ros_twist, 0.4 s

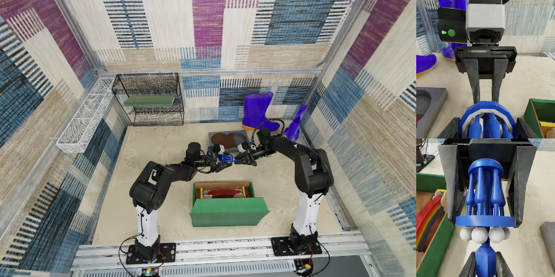R 362 -90 122, -10 91 -39, 99 11 1, 19. L 357 -46 146, 10 -99 -12, -100 -10 0, 55. Camera -104 67 878, 63 -2 -77, -4 -100 -1

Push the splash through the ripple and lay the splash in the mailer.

right_twist: {linear: {x: 0.002, y: -0.004, z: 0.000}, angular: {x: 0.00, y: -0.01, z: 0.01}}
right_gripper: {position: 0.000}
left_twist: {linear: {x: 0.003, y: -0.019, z: -0.012}, angular: {x: 0.00, y: 0.00, z: 0.00}}
left_gripper: {position: 0.030}
